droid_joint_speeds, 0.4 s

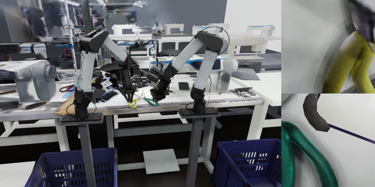R joints 67 77 27 -15 22 38, 159 -99 15, 49 20 -85, 40 -92 2, 16. L joints -49 105 63 -52 16 -18, 157 57 19, -26 -12 -96, -47 -85 24, 14. Camera -914 86 510, 92 -8 -38, -9 -100 -1

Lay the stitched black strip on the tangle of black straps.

[-0.01, -0.02, 0.01, 0.00, 0.06, -0.03, 0.59, 0.00, -0.04, 0.01, 0.00, -0.03, -0.01, 0.61]
